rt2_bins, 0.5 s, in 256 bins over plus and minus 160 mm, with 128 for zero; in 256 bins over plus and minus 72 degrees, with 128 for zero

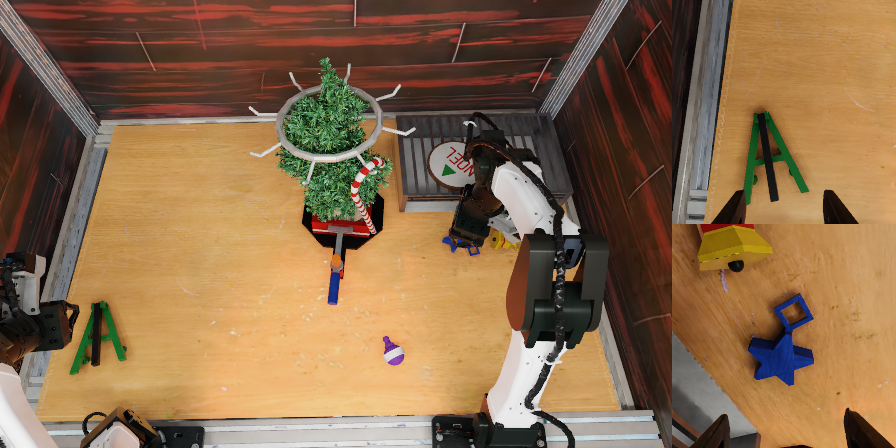R 398 -304 74, 4 9 -100, -94 35 -1, 69. L 199 413 207, 57 5 -82, 7 -100 0, 42. Camera -20 -46 924, 46 0 -89, -2 -100 -2

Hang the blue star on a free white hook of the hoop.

0 126 127 102 128 128 130 46 128 128 128 128 128 128 139
